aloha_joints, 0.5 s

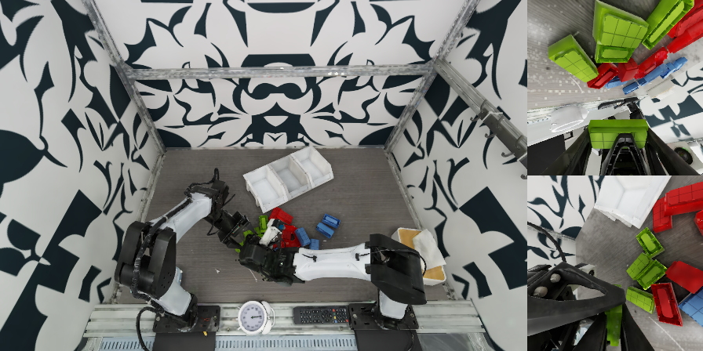R joints 75 106 65 -7 39 95, 221 108 121, 74 34 -58, -26 -65 -71, 12. L joints -18 93 60 -61 45 -50, 216 114 120, -25 -66 -71, 63 -67 39, 63. Camera -97 63 884, 61 0 -79, -1 -100 -1
[-0.308, 1.621, 1.054, -1.072, 0.784, -0.869, 0.68, 1.305, 1.846, 1.141, -0.129, 0.685, 1.659, 0.13]

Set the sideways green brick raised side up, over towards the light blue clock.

[-0.307, 1.622, 1.055, -1.072, 0.790, -0.865, 0.58, 1.305, 1.844, 1.143, -0.134, 0.682, 1.659, 0.42]
